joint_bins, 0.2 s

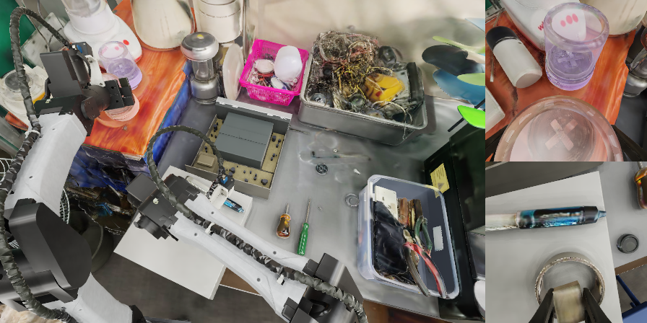R joints 60 121 111 -81 17 90, 245 96 121, 25 -16 -95, -50 -87 2, 29. L joints 17 109 97 -22 1 -1, 536 391 235, 80 23 -56, 29 -96 3, 93. Camera 84 9 699, 50 4 -86, 9 -100 1

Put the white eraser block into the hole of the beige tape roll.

129 127 122 133 129 129 0 128 128 128 128 128 128 255
